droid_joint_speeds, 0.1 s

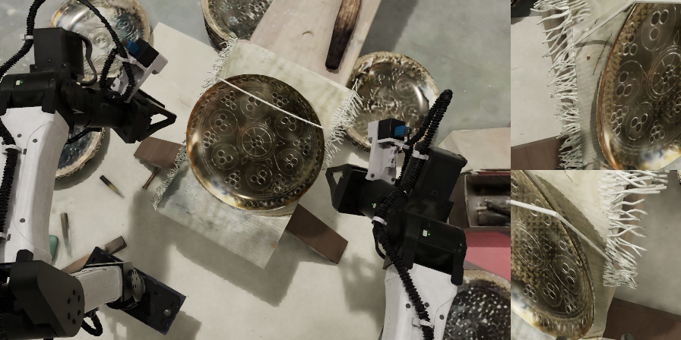R joints 10 90 78 -52 -31 1, 348 -51 360, 29 57 -77, 36 -81 -46, 31. L joints 32 85 72 -65 42 38, 307 259 354, 49 -48 -72, -29 -88 39, 33. Camera 155 2 1039, 20 10 -98, 47 -88 0

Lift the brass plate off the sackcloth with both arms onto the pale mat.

[0.00, -0.05, -0.09, 0.05, 0.02, -0.01, 0.68, 0.00, 0.01, 0.00, 0.00, 0.00, 0.02, 0.66]
